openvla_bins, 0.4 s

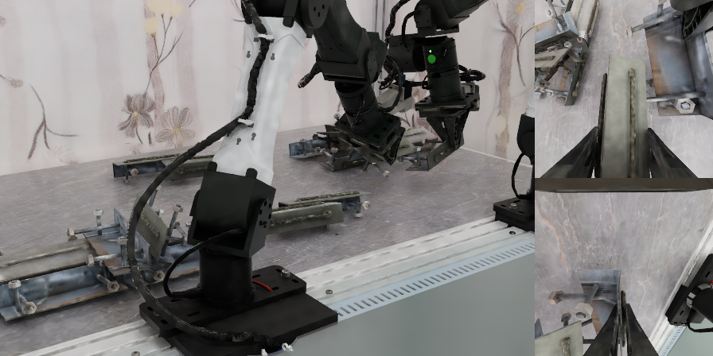R 347 -65 1244, 21 93 29, 75 3 -66, 9. L 204 -46 1221, 35 59 73, 68 37 -63, 56. Camera 401, 0 -95 -30

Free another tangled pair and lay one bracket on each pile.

133 127 126 132 121 131 0 123 126 131 125 135 126 41
